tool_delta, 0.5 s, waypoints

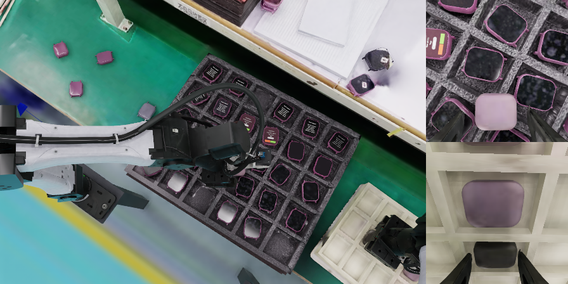R 396 804 -36, -2 100 -1, -62 -2 -78, 50. L 49 707 131, 48 87 -2, -5 0 -100, 68. Camera 825, 0 97 25, 100 0 0

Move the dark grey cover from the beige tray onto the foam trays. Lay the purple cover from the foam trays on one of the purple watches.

R501498492502501500488 L505500491501503500469
